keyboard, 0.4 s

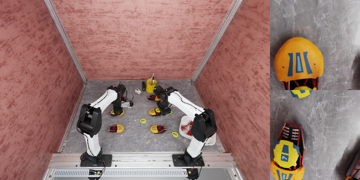R 218 766 417, 11 99 6, 29 3 -96, 58. L -121 798 438, -1 100 -2, 16 -2 -99, 57. Camera 888, 1 77 63, 100 -1 0

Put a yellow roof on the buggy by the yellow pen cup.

R> d19 r7 s42 i3 q9 l6 z5 L> d49 f2 s12 e2 z7
